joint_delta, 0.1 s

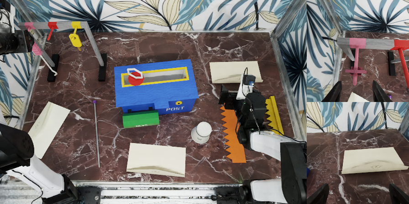R joints 1 88 22 43 3 4, 391 -300 100, 92 -2 -39, -4 -100 -4, 95. L joints 20 107 114 -55 10 12, 476 439 290, 66 5 -75, 5 -100 -2, 51. Camera 3 1 867, 40 2 -92, 0 -100 -2

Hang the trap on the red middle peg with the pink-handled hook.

L507524437582526525499
